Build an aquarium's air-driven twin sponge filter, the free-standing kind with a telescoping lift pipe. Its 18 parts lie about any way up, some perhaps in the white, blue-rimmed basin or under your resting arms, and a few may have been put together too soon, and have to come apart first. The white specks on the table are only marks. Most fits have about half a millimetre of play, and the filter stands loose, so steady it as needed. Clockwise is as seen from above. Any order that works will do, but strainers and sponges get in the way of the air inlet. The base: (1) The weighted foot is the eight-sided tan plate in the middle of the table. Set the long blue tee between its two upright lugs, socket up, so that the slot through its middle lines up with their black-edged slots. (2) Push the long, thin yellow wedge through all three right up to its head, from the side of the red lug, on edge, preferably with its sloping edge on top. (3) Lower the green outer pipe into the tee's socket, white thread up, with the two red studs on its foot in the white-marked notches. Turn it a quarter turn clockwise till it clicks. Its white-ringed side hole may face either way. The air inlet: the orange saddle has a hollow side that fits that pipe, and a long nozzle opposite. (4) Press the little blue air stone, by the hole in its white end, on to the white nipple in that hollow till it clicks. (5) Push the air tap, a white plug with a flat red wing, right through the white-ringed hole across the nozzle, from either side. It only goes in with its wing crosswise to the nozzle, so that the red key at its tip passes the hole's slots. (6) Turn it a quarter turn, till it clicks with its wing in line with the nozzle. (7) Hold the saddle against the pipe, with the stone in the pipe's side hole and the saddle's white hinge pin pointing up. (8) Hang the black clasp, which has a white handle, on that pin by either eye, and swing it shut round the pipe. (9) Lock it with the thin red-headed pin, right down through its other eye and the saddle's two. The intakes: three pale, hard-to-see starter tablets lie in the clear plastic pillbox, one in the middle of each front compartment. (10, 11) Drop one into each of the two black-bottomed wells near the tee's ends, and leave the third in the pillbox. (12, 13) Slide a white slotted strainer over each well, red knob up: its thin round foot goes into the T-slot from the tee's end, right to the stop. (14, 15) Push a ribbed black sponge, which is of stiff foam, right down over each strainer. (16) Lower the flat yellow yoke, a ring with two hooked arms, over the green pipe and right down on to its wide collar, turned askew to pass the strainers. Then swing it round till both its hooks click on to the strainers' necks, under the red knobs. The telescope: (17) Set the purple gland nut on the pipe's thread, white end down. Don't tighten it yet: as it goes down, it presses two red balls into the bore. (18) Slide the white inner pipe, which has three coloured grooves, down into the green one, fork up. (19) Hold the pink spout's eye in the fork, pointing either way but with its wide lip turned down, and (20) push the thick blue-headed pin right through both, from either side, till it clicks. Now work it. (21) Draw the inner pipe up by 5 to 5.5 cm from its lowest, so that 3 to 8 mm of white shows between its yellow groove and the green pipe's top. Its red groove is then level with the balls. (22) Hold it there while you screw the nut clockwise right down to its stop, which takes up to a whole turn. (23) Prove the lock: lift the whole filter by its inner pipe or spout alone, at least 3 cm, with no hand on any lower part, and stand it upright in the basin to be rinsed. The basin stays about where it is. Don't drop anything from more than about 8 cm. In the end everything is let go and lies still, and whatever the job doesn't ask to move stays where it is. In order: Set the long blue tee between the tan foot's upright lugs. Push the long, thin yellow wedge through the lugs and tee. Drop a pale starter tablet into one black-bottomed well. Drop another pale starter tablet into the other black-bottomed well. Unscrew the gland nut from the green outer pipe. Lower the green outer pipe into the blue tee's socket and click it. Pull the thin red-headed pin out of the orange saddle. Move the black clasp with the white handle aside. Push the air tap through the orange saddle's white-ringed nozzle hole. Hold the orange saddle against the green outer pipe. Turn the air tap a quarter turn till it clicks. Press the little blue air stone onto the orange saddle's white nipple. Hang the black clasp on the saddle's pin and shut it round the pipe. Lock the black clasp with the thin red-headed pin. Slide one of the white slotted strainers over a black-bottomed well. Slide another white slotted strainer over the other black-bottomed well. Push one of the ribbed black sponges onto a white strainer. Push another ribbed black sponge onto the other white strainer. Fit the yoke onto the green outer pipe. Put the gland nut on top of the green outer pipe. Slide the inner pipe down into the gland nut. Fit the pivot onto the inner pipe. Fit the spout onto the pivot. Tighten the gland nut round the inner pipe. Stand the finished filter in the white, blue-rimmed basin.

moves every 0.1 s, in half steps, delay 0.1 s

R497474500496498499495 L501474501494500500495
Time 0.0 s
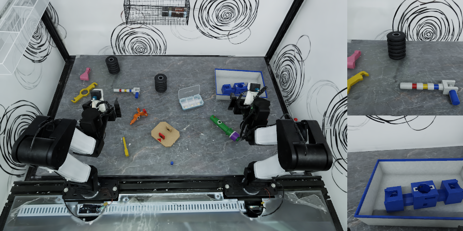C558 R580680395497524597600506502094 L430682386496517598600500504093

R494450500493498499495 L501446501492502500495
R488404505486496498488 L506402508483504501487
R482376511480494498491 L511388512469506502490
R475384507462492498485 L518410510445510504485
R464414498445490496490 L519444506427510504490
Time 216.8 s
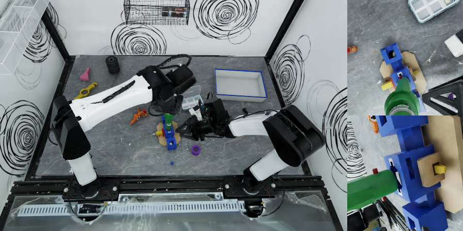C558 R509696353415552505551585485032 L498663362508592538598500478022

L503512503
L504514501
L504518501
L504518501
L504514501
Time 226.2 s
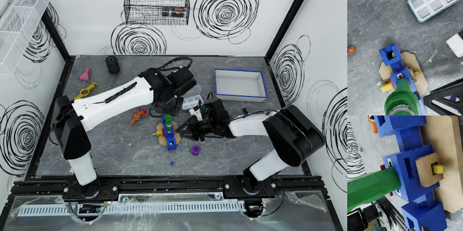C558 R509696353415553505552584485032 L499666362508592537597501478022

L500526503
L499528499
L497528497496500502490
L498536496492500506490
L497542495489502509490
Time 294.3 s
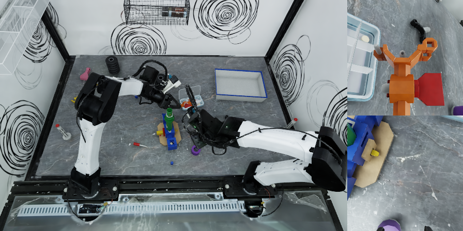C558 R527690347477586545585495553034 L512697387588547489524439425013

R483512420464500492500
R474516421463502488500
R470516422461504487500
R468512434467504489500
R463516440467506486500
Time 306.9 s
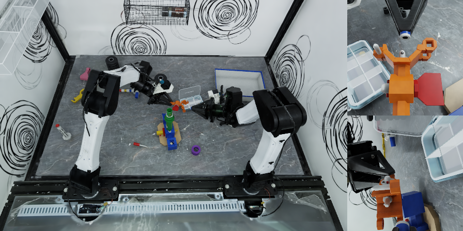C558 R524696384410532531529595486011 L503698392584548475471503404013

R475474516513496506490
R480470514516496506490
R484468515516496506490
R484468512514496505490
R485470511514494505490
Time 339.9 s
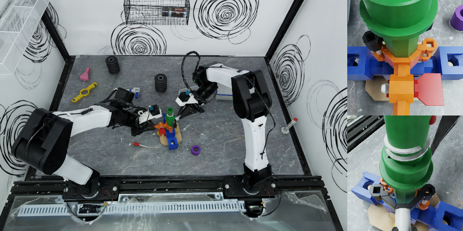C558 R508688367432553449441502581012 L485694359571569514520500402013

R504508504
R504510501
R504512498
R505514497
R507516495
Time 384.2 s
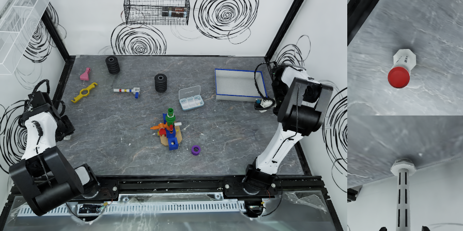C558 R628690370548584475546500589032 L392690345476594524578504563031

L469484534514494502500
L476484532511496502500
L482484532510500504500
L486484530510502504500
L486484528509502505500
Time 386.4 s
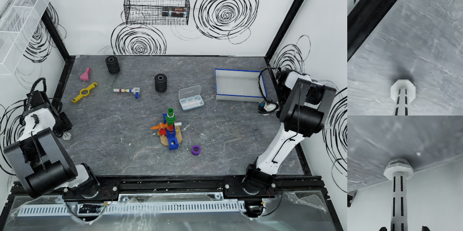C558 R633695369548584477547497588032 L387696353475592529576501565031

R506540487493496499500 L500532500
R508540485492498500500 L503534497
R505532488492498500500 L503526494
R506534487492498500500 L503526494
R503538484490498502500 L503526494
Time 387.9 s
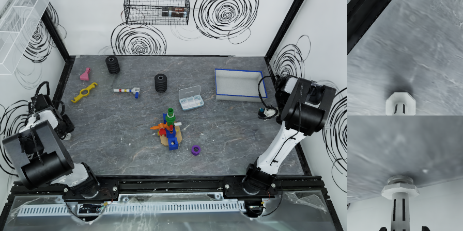C558 R635702366549584475546499589032 L386702354475592529576500565031

L501502499
hold
R499500499500500500476 L501502499500502500476
R499500499500500500476 L500500500500502500476
R499498499500500500487 L500498500500502500488
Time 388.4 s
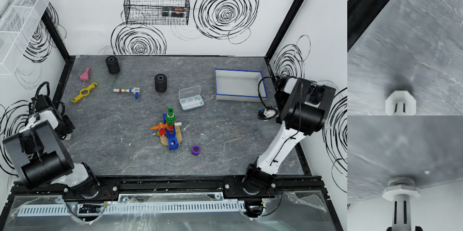C558 R636702366549584475546499589015 L386703354475592529576500565015

R500498500500500500493 L500498500500500500493
R500498500500500500493 L500498500500500500493
R500498500500500500493 L500498500500500500493
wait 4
R498480496499500501490 L510488498497500500490
R497462492496500502490 L518476495494500500490
R488442495499492501490 L543468506
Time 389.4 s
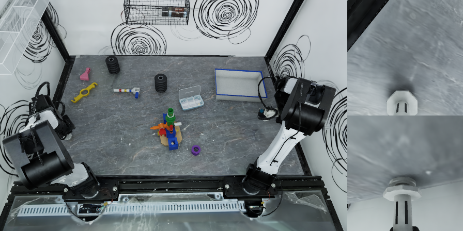C558 R635702365548583474546501589015 L388702354476593528577501564015

R483424504504484498490 L558462520499498501490
R486432506507484498490 L544466520502494504490
R463442499505472497490 L545474519503494503490
R440458489501462499490 L551480521503496500490
R445470486500466500490 L539480519
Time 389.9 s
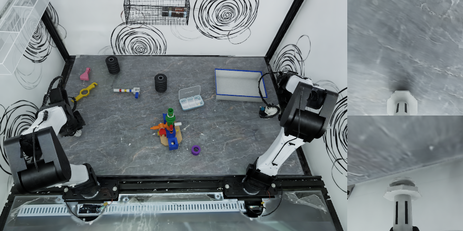C558 R630693364551583480535500593015 L400699357478594527579501561015

R443470489503466500490 L538478523504510501490
R438474488503466500490 L535478524501520501490
R437482484501468501490 L532480521500524503490
R430480485501464501490 L544480526500530503490
R428482481501466501490 L548484524499534501490
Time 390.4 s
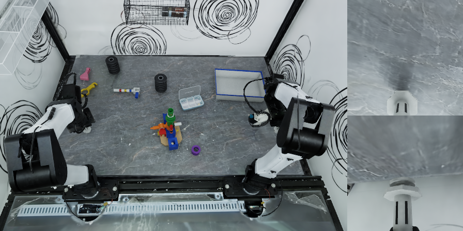C558 R618689360555583492514500599015 L409697361482594530586501551015

R428486478499466501490 L548486524497534500490
R424486474499466501490 L551488527497536500490
R423488472499466501490 L554490527497538500490
R428490470499470501490 L555490525499536499490
R426490469499470501490 L557490527499536499490
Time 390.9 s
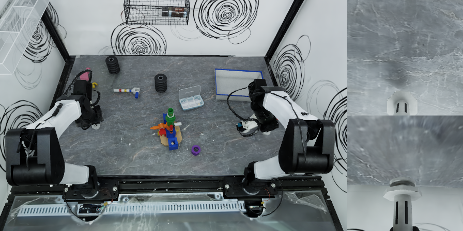C558 R601687356555583506488502599015 L420696366489594532596501529015

R423492469499472501490 L558488528499538499490
R426494469499474501490 L557490527497536500490
R426494469500474500490 L558490528499538499490
R427494467501474501490 L560490527499538499490
R429496468501476501490 L558490525499536499490
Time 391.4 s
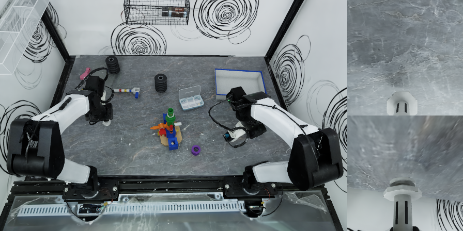C558 R585686352552583518464503593015 L431695371497595532600501506015

R429496468503478503490 L560490527499538499490
R426496469503478503490 L562490526499538499490
R428498470503478503490 L561490525499538499490
R426498471502478504490 L562490524500538500490
R422500476502478504490 L561492522499538499490
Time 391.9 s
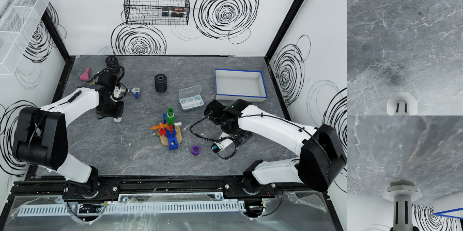C558 R569686347547583531444501583015 L443695375504595531599501483015

R420498479500478506490 L561492522499538499490
R414496479502476507490 L562492524499540499490
R411496477502476507490 L564492522500540497490
R414496476500476506490 L562492521500540497490
R414498476499474507490 L563494519500540497490
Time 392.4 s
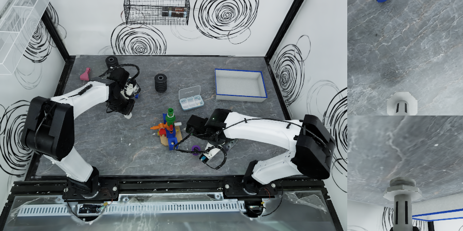C558 R554687343540582540428500570015 L454694379511595529593501462015

R412498478499474507490 L565494521500542497490
R414498479499474507490 L562494518500540497490
R407500481499472510490 L563494516500540497490
R404502481499470510490 L563494516500542497490
R407502481499470510490 L562494515497540497490
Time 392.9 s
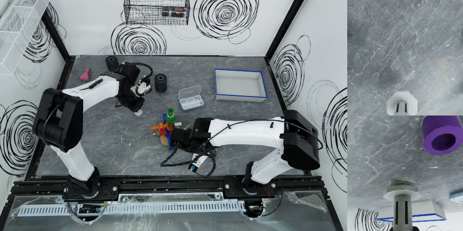C558 R537687339529583548415500552015 L466693384519595525580500440015

R404502481498466509490 L563494516498542496490
R401504481499464507490 L566494513498544496490
R410502484499466507490 L559496510498540496490
R404504484499462507490 L564496509498544496490
R403506485499460504490 L567496509498548496490
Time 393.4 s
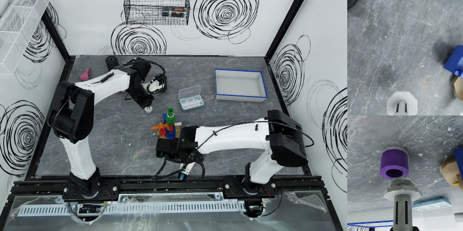C558 R521689335517584552406499533015 L478693388525595521563500422015

R416502489500466506490 L557496505498540496490
R422506492500462503490 L558498504498542496490
R432506498500462503490 L555498501498542496490
R438506498500464503490 L551498506498538496490
R449502508502474504490 L548498500500538494490
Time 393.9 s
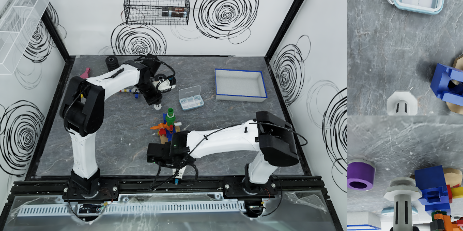C558 R510692334506584554401500512015 L488692391531594515542501409015

R463498515502484504490 L539500495498536496490
R473498518500490503490 L538498494500534494490
R477498520500494503490 L535500494498532496490
R481496515 L528500487498524496490
R481494510 L520502480497516497490
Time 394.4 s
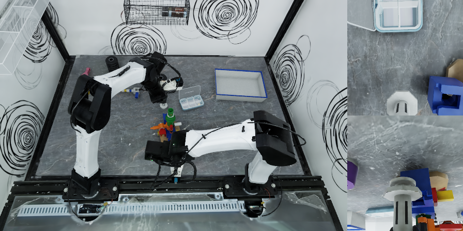C558 R507693336503584554400501505015 L494692391534593511526503403015

R480494504 L516502476496512496490
R482494502 L513502474496510496490
R482494502 L510502474496508496490
R482494502 L507498480496506496490
R485496502 L509490487500504494490
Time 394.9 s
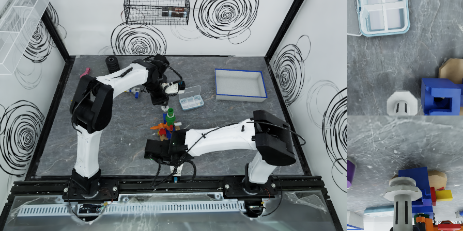C558 R506693336502584554400500504015 L495693388533594509522501402015

R490498502 L510486492500504494490
L510486492500504494490
L510486492500504494490
L508486494500504494490
L508486494500502494490
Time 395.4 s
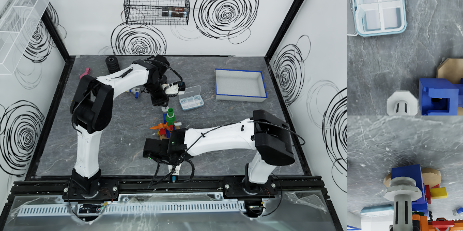C558 R505692336501584554400498504015 L495694388534594508521501402015

L505486497
L503488497
L501490499
L500494500
hold
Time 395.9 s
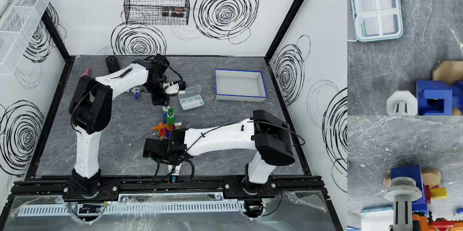C558 R505692336501584554400498504015 L497692387536593508520500402015

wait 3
R501498501 L500502497
R502498504 L500500497
R501498511 L501500493
R498498514 L499500489
R497498516 L499500486
R495498514 L499500486
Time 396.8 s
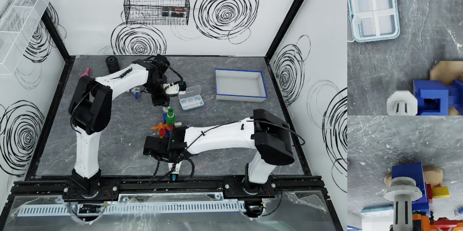C558 R505692338501584554400499505015 L497692386536593507519500402015

R496504510 L502500489
R496508507 L501502490
R495508503 L503506494
R497506500 L501510499
R500504500 L501508501
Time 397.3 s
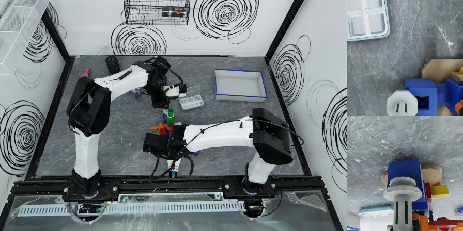C558 R504692340501584554400498504015 L497692383536593506519499402015

L500508503
L500504503
L499502504
L499504504
R503502500 L499504504
R503504500 L499502504
R503504500 L499502504
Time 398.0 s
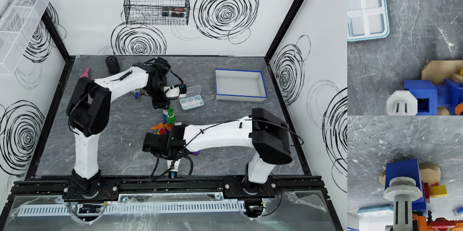C558 R504692340500584554400498504015 L497692383536593507520500402015

R504504498 L499502501
R504504498
R504502498
hold
hold
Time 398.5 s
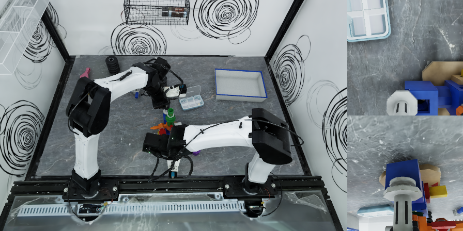C558 R504693340500584554400498504015 L497692383536593508520500402015

R503502503 L497504500
R503502503500498500490 L497504497502500504490
R502502507 L500504494
R501502511 L500504492
R501502514 L499504489
R499500516 L501504487
R499500513 L502504483
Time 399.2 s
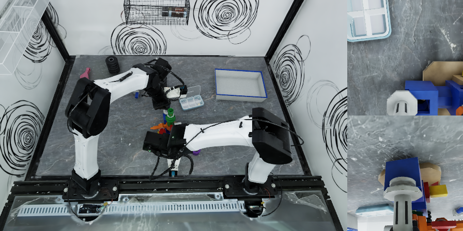C558 R504693341500584554400498503015 L497692383535593510520503402015

R498500514 L502504480
R496500510 L500504482
R497500506 L502504483493500499490
R497500503 L502504486493500499490
R497502503 L501504487493502499490
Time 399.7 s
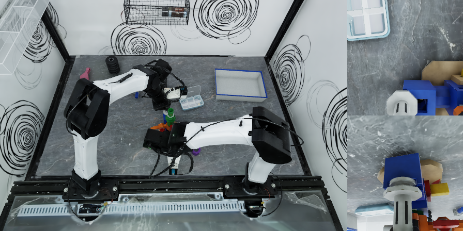C558 R504693343500584554400498503015 L497692382535593511521504402015

R497502503 L502504486494502497490
L502504486494502497490
L502504489493502499490
L502504489493502499490
L502502489493502499490
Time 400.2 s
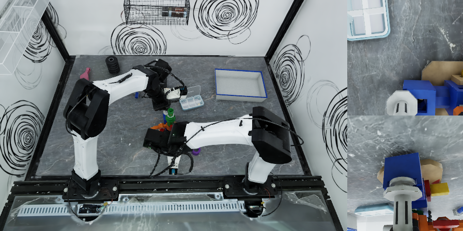C558 R504693343500584554400498503015 L497692382535593511521504402015

L502502489493502499490
L504502490494502497490
L504502490
L502502491
L502502491
L502502491
L504502493
L503502494
hold
L500502508
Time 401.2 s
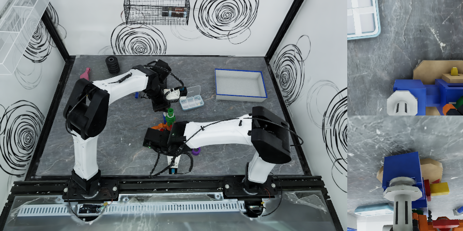C558 R504693343500584554400498503015 L498692380536593507520499402015

L502502510
R499500501 L502502504
R499500504 L501502499
R498500509 L501502493501500501490
R498500511 L501502487
R499500513 L502502486
R498500511 L502502483
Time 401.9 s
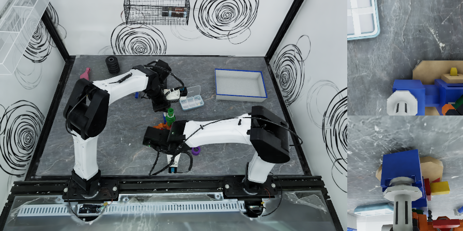C558 R503693344500584554400498503015 L498692379536593507520499402015

R496500513 L503502481503500503490
R497500516 L503502479
R497500516 L502502483
R498500514 L499502489
R498500514 L500502492
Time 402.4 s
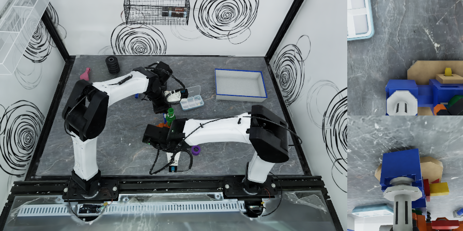C558 R503693345501585553400500502015 L498692378536593507520500402015

R498500514 L500502492
R496500513 L500502492
R496500513504504501490 L500502492
R498500514506504503490 L498502493
R499500513504504504490 L498502493
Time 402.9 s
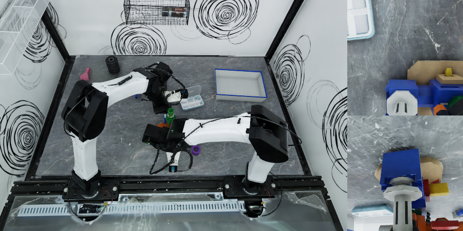C558 R503693345501585552400500501015 L498692377536593509520501402015

R499500513504504504490 L500502494
R499500513504504504490 L500500494
R498500511504502504490 L500500497
R498500511504502504490 L498500496
R498500511504502504490 L500500497
R498500511504504504490 L500500497
R498500511504504504490 L498500496
R499500510504504504490 L500500497
R499500510504502504490
R499500510
R499500510504502504490
R498498511506502505490 L501502490
R498498511507502507490 L503504484494502500490
R497494516509502505490 L503506481493502499490
R497490519510502507490 L505506480491504498490
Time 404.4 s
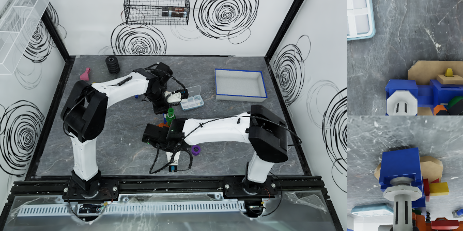C558 R503693346501585553400500502015 L498692377536593509520502402015

R498492514509502505490 L505506480491504498490
R498492514509502505490 L505506480491504498490
R499492510507502504490 L502506486493502499490
R497494506504500504490 L500504492496500499490
R497496503 L500502497
R497498500503500503490 L497500503500500500490
L497500503
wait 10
R499496504504500504490 L501502493496500499490
R499494510506502505490 L503504484493502499490
R498490517509504505490 L505506480493502499490
R496486523512504505490 L506508476490504499490
R497488521512504505490 L506508476490504499490
